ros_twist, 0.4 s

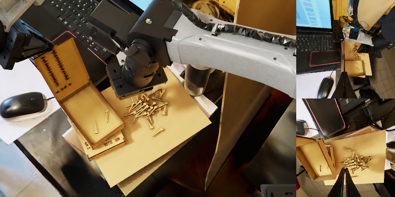R 213 -15 120, 10 20 -97, 39 -91 -15, 6. L 246 131 233, 29 -65 -70, -76 -60 25, 3. Camera -106 -52 748, 43 0 -90, 0 -100 0

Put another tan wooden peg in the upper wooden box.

right_twist: {linear: {x: -0.105, y: 0.098, z: -0.008}, angular: {x: 0.23, y: 0.09, z: -0.29}}
right_gripper: {position: 0.002}
left_twist: {linear: {x: 0.000, y: 0.000, z: 0.000}, angular: {x: 0.00, y: 0.00, z: 0.00}}
left_gripper: {position: 0.000}
